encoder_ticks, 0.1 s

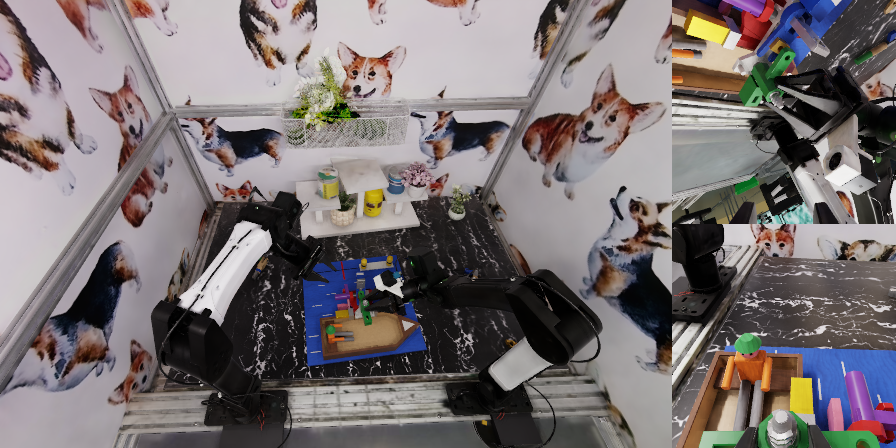R joints 27 91 36 13 -64 -38, 213 -15 128, -15 95 -28, 99 15 -1, 22. L joints -21 89 88 -79 43 -64, 236 91 253, -12 -68 -73, 66 -60 45, 31. Camera -145 74 863, 66 -1 -75, -3 -100 -2
2361,3084,2462,2197,1323,1617,22,1811,3063,3054,1153,2536,1325,31

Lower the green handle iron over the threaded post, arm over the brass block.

2359,3098,2452,2212,1326,1607,0,1811,3063,3054,1153,2536,1325,30
